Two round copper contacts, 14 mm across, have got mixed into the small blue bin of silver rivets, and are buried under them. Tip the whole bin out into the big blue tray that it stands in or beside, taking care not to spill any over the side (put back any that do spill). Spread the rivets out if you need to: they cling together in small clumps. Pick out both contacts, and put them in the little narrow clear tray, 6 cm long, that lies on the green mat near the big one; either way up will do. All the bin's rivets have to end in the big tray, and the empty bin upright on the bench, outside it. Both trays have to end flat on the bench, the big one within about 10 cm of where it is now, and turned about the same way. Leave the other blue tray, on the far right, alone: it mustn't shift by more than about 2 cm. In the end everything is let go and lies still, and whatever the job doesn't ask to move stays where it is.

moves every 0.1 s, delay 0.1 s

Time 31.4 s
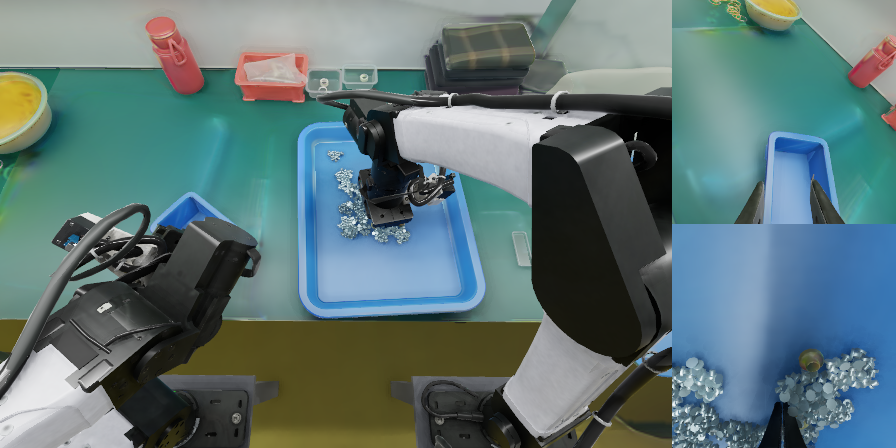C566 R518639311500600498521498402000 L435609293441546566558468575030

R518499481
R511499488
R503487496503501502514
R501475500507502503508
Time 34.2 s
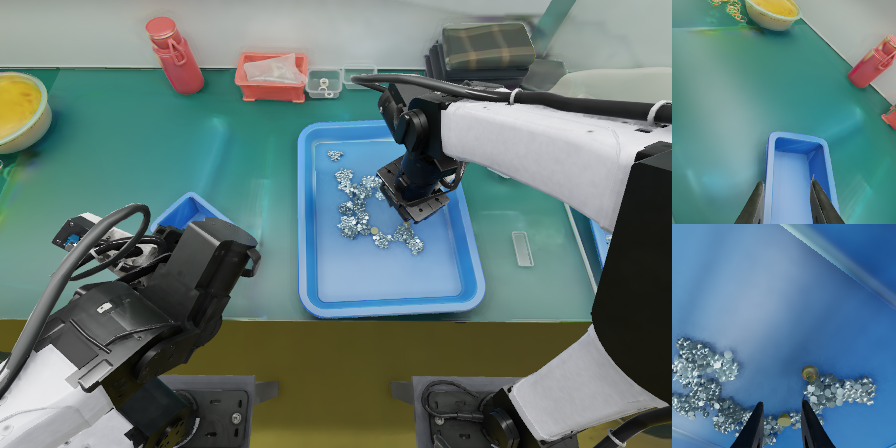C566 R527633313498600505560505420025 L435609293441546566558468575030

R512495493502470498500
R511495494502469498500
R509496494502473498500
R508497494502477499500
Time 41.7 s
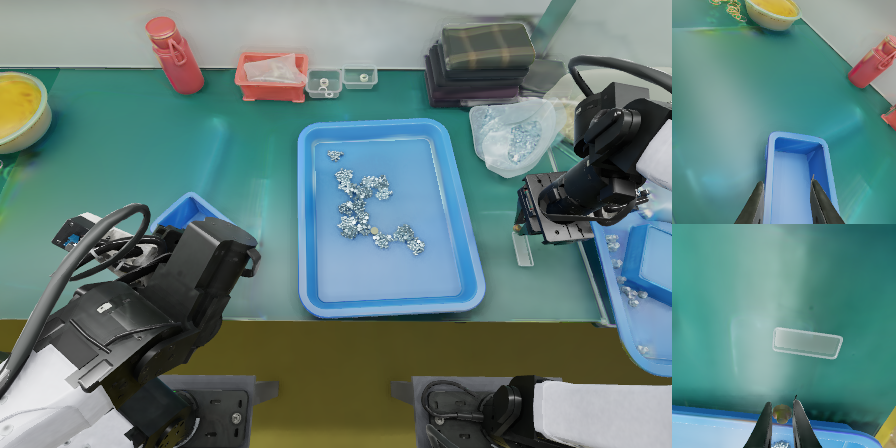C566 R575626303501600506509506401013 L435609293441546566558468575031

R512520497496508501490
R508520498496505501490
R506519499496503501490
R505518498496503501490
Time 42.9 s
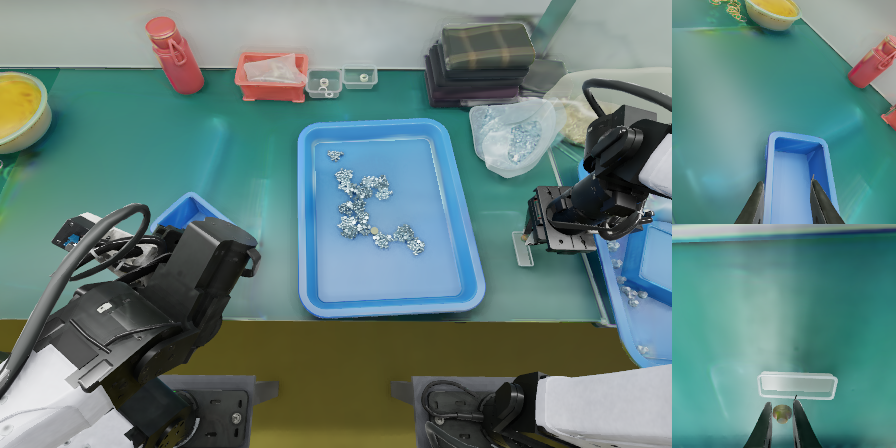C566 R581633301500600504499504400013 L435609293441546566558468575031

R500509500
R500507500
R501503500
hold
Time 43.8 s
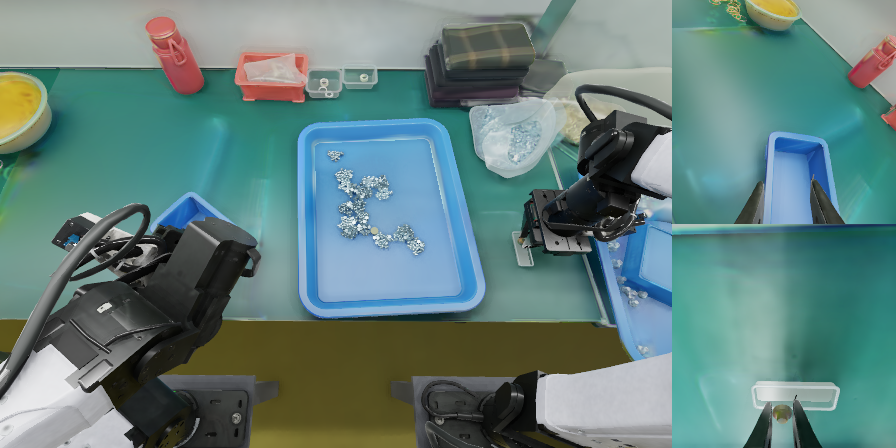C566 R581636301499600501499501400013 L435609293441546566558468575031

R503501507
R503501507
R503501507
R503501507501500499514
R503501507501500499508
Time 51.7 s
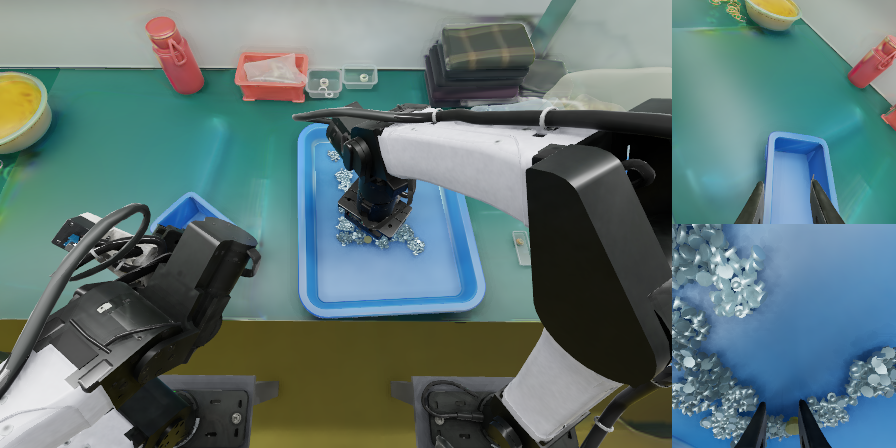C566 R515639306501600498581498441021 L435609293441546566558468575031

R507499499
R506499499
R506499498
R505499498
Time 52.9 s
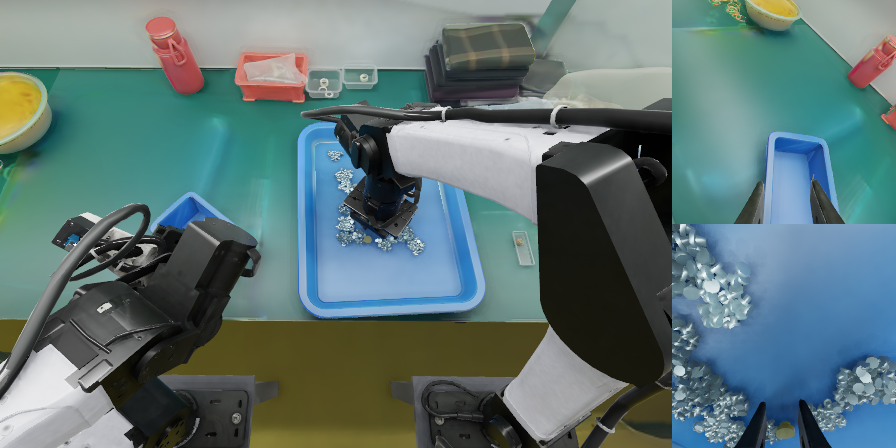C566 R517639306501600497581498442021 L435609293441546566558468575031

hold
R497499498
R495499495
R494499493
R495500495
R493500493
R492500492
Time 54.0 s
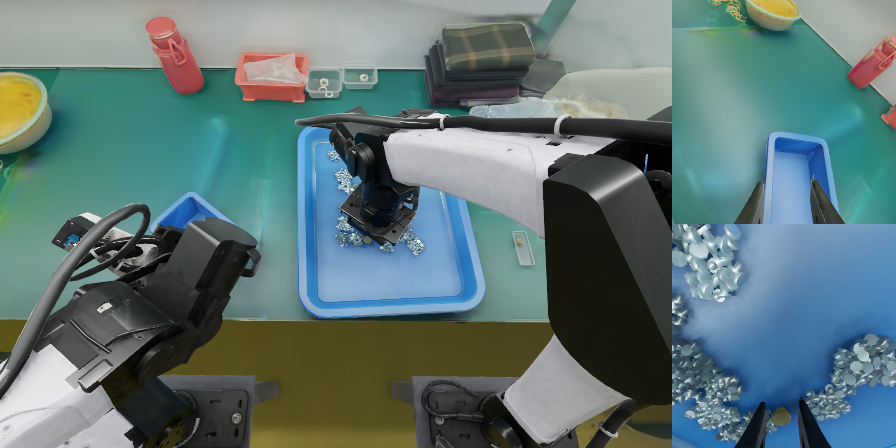C566 R515639303501600497581498442021 L435609293441546566558468575031

R495501498
R495500498
R495500498
R496500499
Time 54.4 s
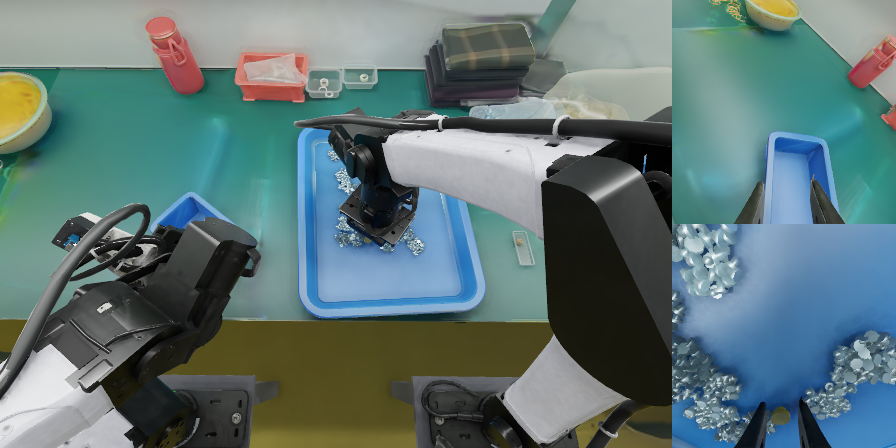C566 R515639303501600497581497442021 L435609293441546566558468575031

R498500500
hold
hold
hold
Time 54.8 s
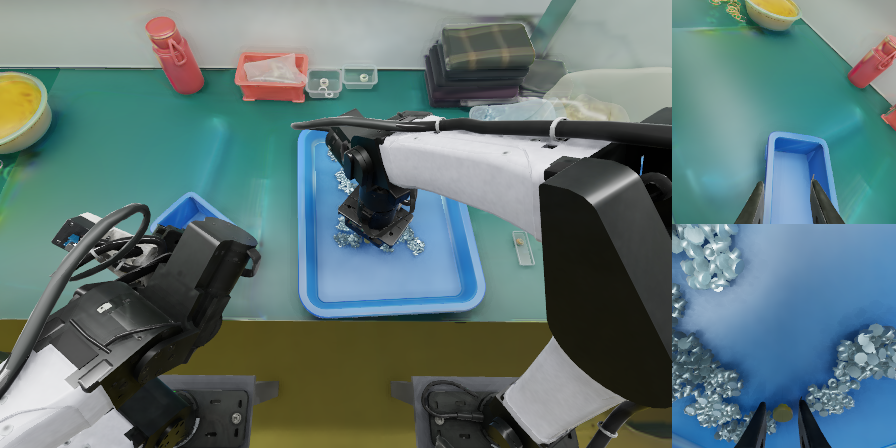C566 R514639302501600497581497441021 L435609293441546566558468575031

R500502500
R500503500
R500503499
R500502499
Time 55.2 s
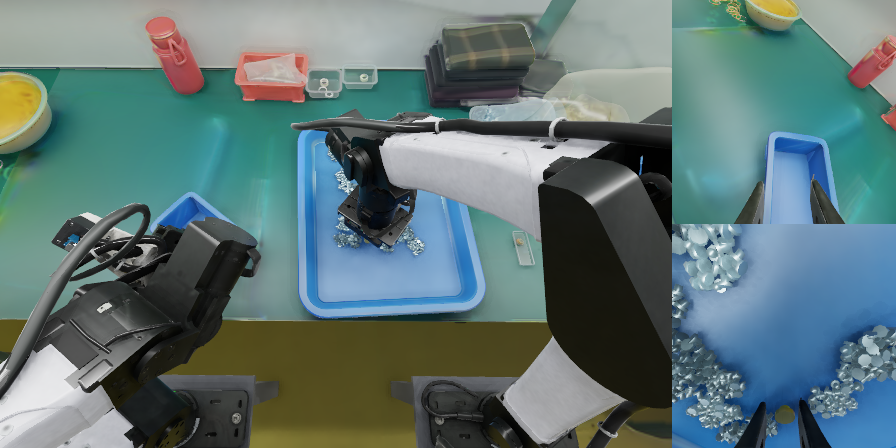C566 R514639303501600498581498441021 L435609293441546566558468575031

R501502499500500499479
R501502500500500499479
R501502500500500499488
R501501500500500499488
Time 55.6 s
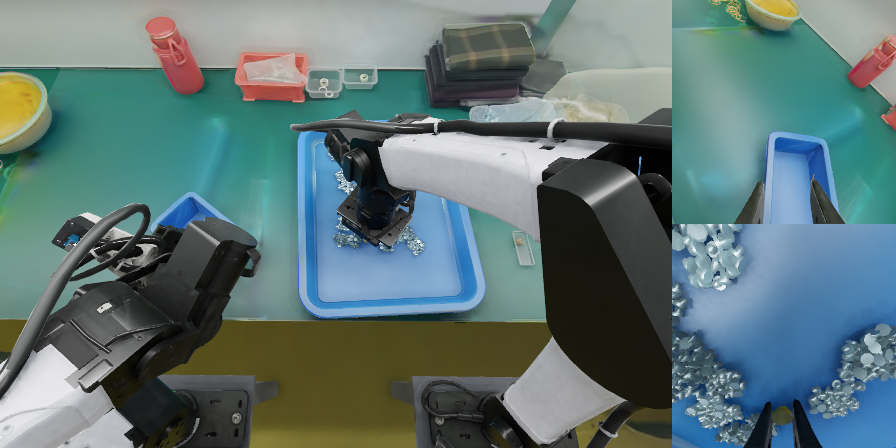C566 R514639302501600498581498441013 L435609293441546566558468575031

R501501500500500499488
R501493500502500501490
R501485501504500502490
R501478501506500503490
R500475503507500504490
R501484501505500502490
R502493500
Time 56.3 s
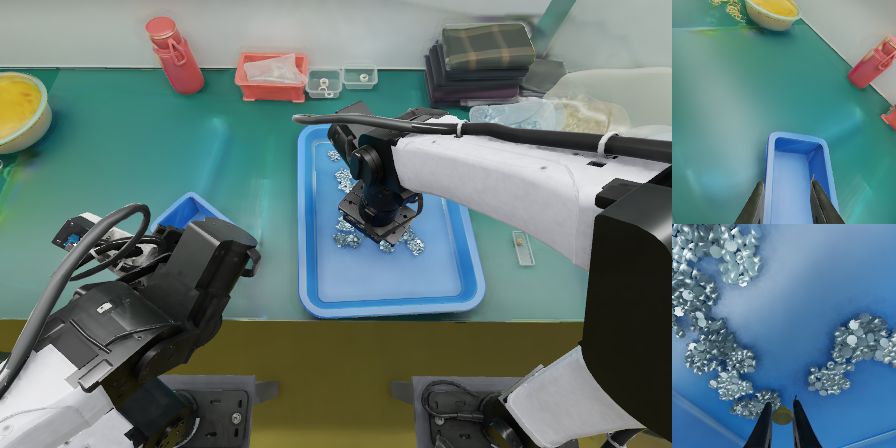C566 R514634303497600503581504441013 L435609293441546566558468575031

R502499499
hold
hold
hold
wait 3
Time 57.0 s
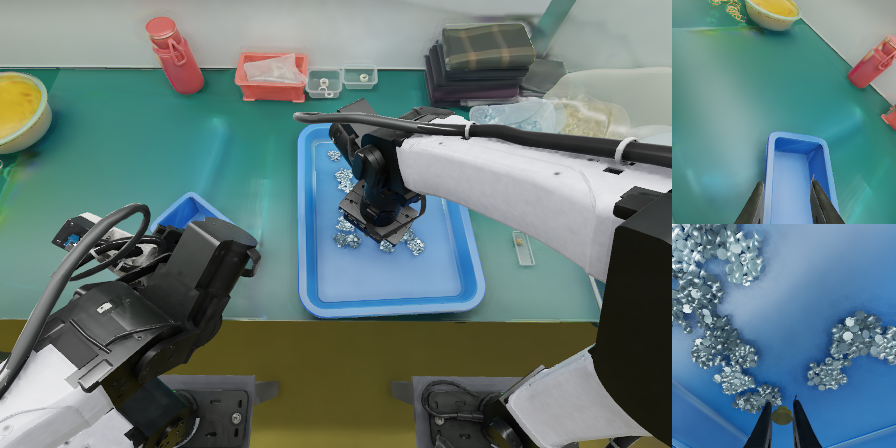C566 R514633303496600505581506441013 L435609293441546566558468575031

R507489499501502501490
R514479499503505502490
R526477499503510502490
R537483499501515501490
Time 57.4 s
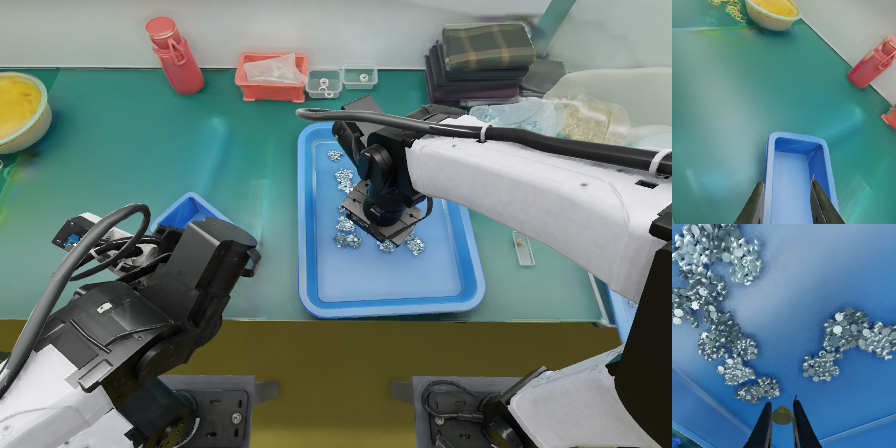C566 R514630302496600507580507441013 L435609293441546566558468575031

R539492498498516500490
R540498496498517500490
R541501496498518500490
R537501496498516500490
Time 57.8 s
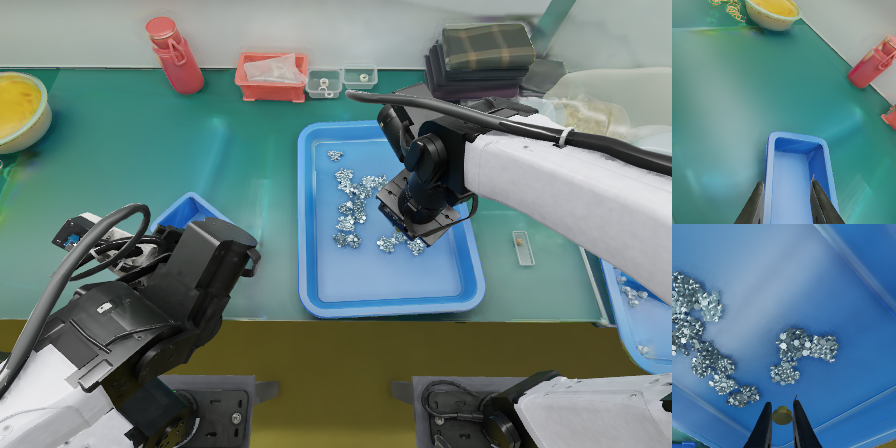C566 R527625301496600509568509428013 L435609293441546566558468575031

R538501496498516500490
R540502495498517500490
R537502495498516500490
R537502495499516500490
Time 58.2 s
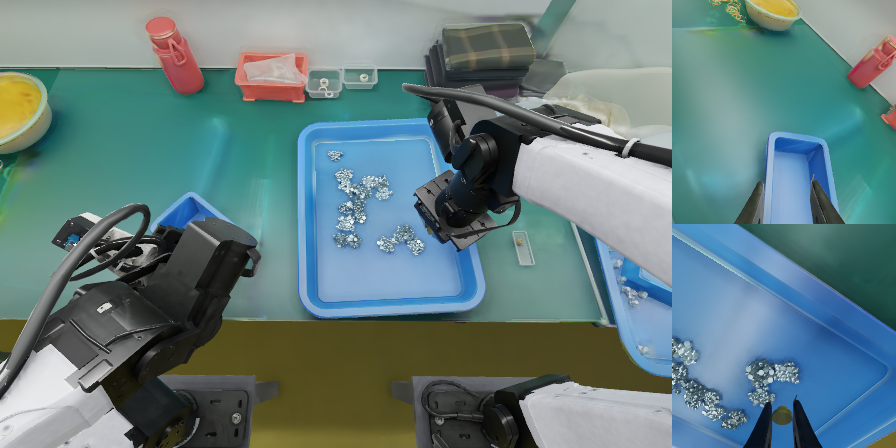C566 R540625301498600509554509416013 L435609293441546566558468575031

R540502494498517500490
R537502495498516500490
R538502495498516500490
R540502494498517501490
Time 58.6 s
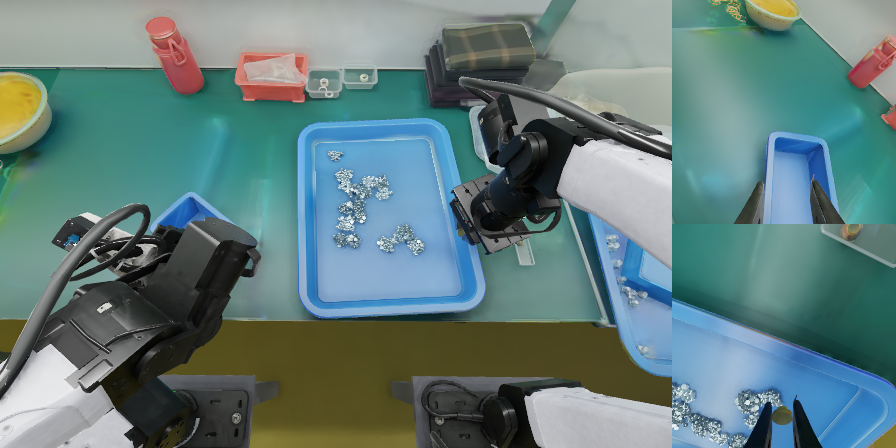C566 R551625300499600509538509408013 L435609293441546566558468575031

R536502494498515501490
R536502494498515501490
R538502493498515501490
R535502493498514501490
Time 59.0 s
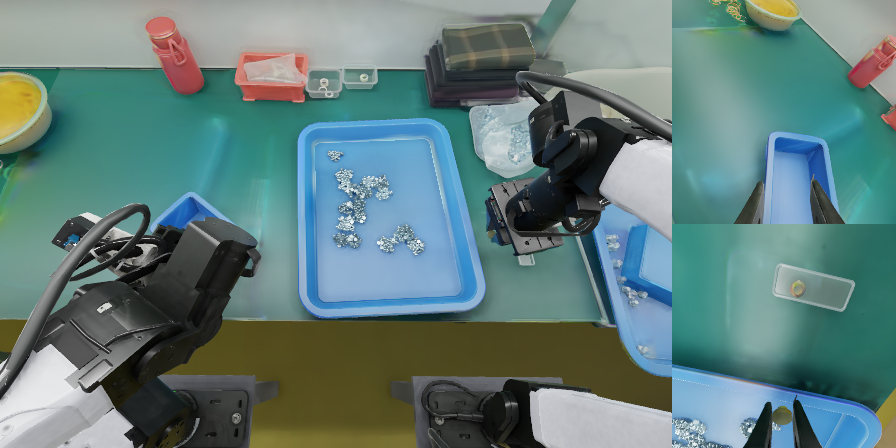C566 R564625299501600509520508402013 L435609293441546566558468575031

R531509494497511501490
R527514495497508501490
R525518494495507502490
R521519495495505502490
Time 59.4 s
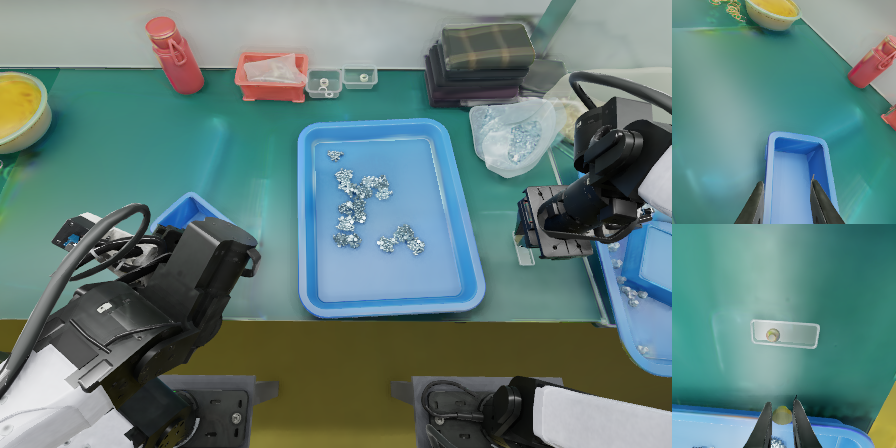C566 R574626298502600507505507400013 L435609293441546566558468575031

R517516496496503502490
R512516497497501501490
R509516497497499501490
R507517497496499502490
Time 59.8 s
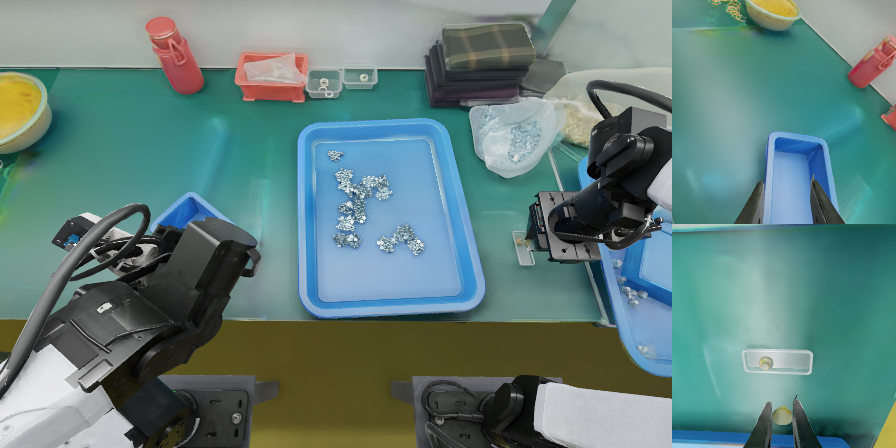C566 R579629297502600506500506400013 L435609293441546566558468575031

R507516497496499502490
R506515497496499502490
R506515497497499502490
R506514497497499502490
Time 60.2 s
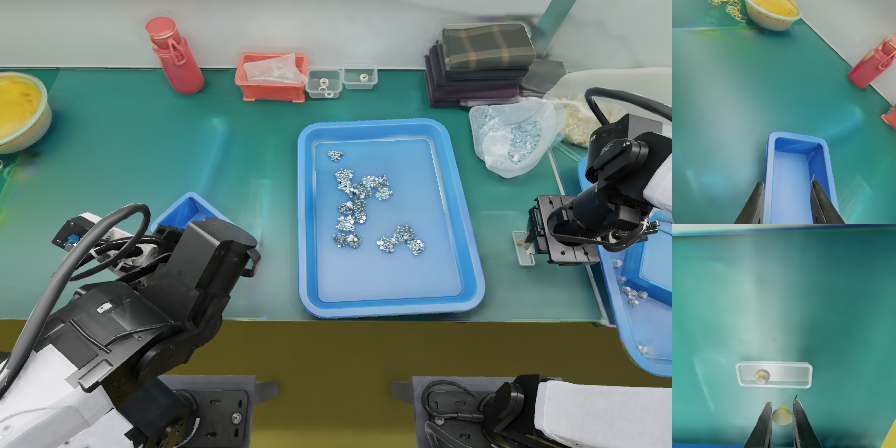C566 R580632297502600504499504400013 L435609293441546566558468575031

R504512497497499502490
R503510497497498502490
R502508498498498501490
R502508498
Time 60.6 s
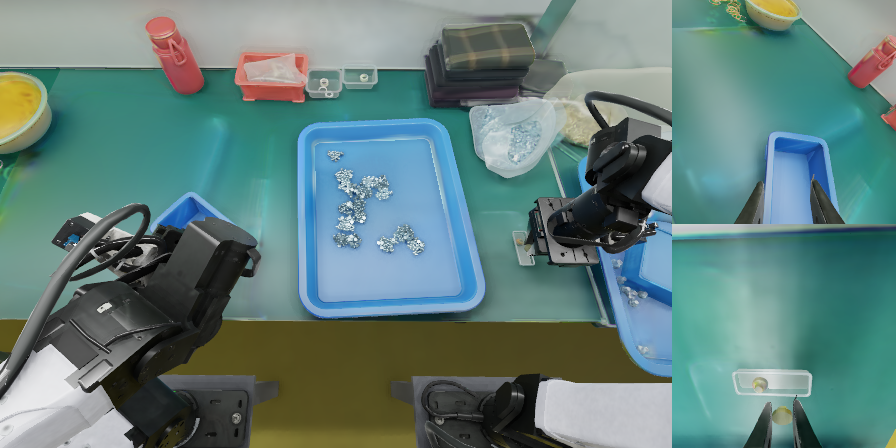C566 R581634297501600504499504400013 L435609293441546566558468575031

R502508497497499501490
R503507498497499501490
R503505498
R502502500
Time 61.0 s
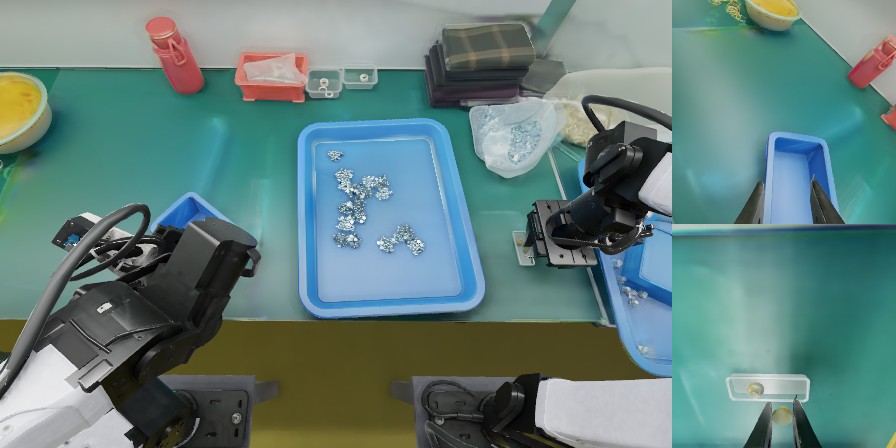C566 R581635296501600502500502400013 L435609293441546566558468575031

hold
hold
hold
R501499502
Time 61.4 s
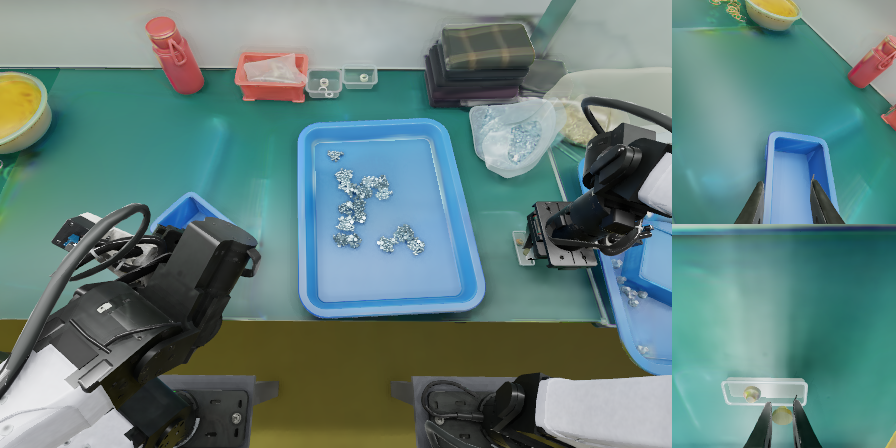C566 R581636296500600501501501400013 L435609293441546566558468575031

R501499502
R501499502
R501498502
R501498502
R501498502
R501499501
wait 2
R501505500499499501490
R502511500496498502490
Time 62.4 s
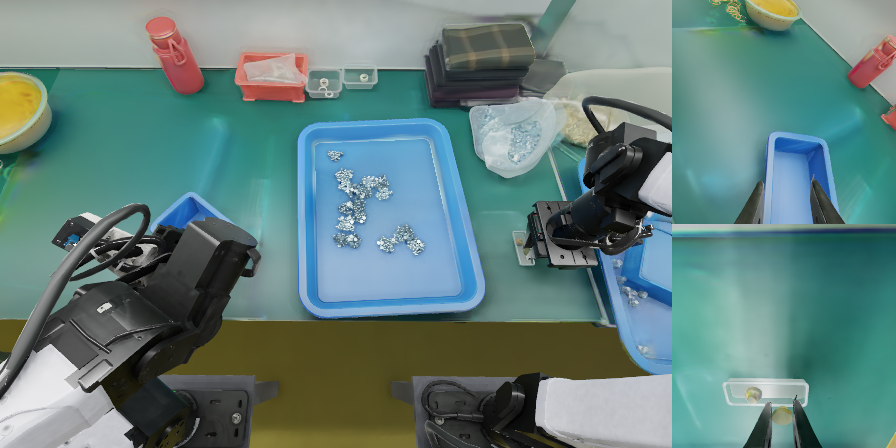C566 R581636296500600501501501400013 L435609293441546566558468575031

R501510500496498502490
R500506500
hold
hold
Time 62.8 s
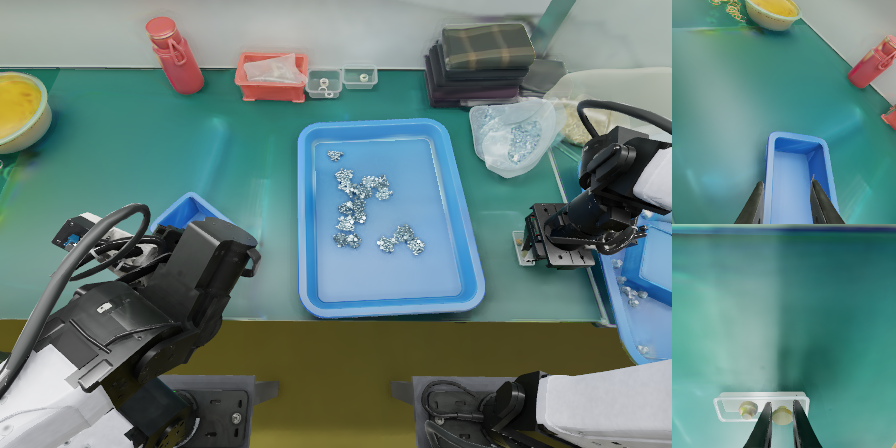C566 R582638296499600497502497400013 L435609293441546566558468575031

R499500501501499500514
R499500501501499500508
R499500501501499500505
hold
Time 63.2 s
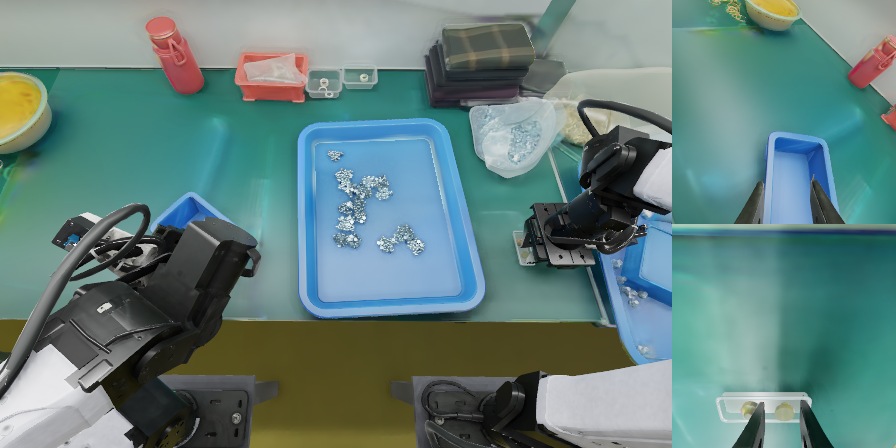C566 R582638296499600498502498400022 L435609293441546566558468575031

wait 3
R499492499503500499500
R499484500506500498500
R499471499508500497515
R498464497509500497515
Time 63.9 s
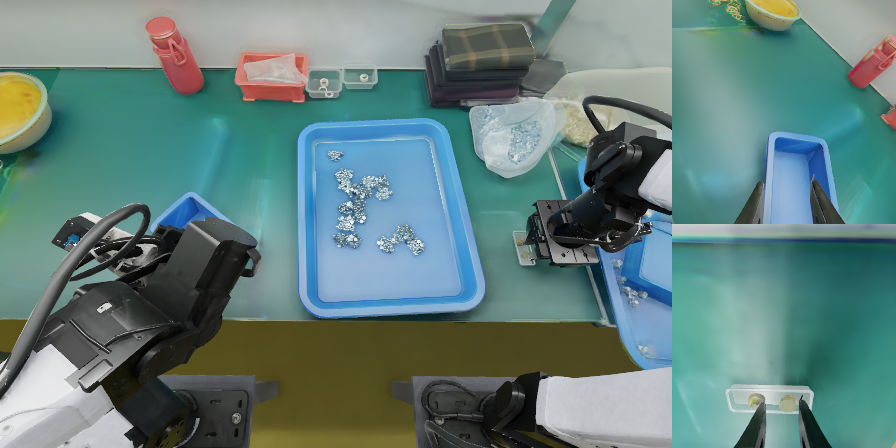C566 R582637297500600500503500400021 L435609293441546566558468575031

R498466496506500498520
R498469498505500498513
R500480501503500499506
R501487503503500499500
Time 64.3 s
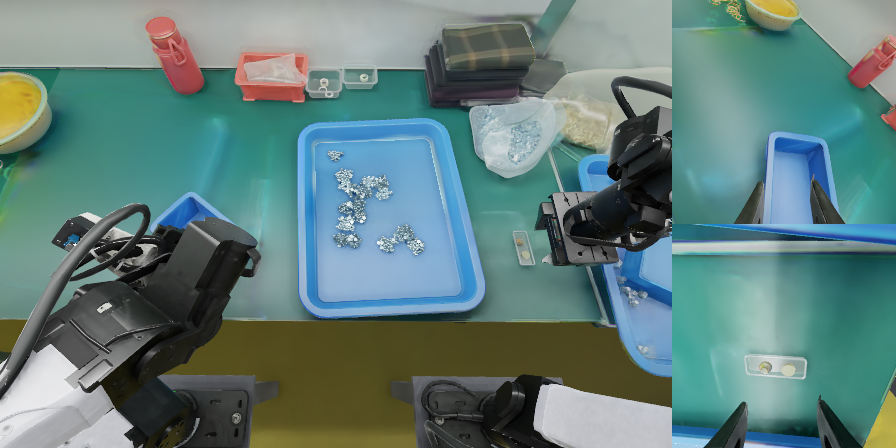C566 R582626296504600509503509400047 L435609293441546566558468575031

R500492501
R499494500
R499494500
R500494501
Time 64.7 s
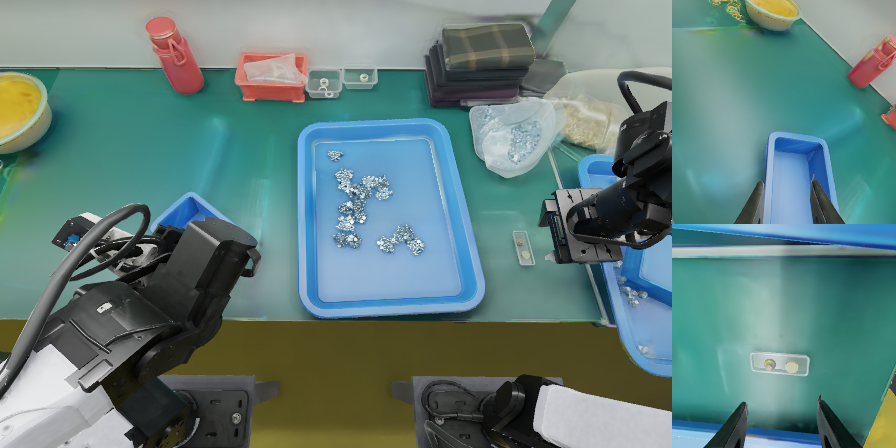C566 R582625296504599510503510401047 L435609293441546566558468575031

R500495501
R500496502
R499498501
hold
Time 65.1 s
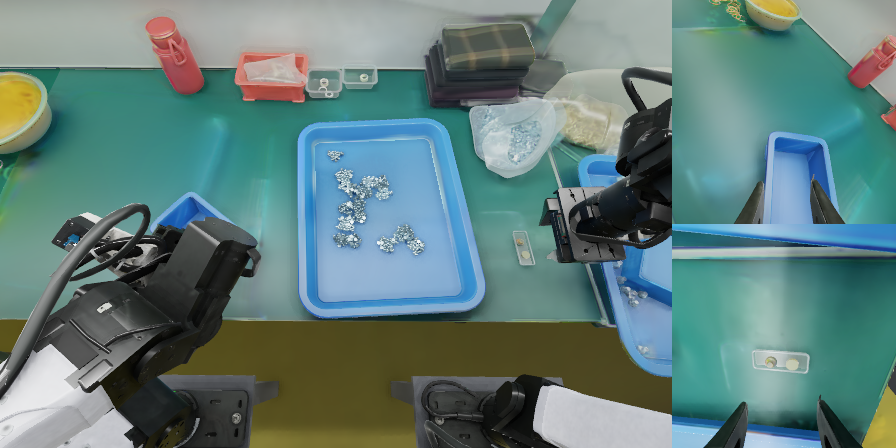C566 R582623297504599511503511401047 L435609293441546566558468575031

hold
hold
hold
hold
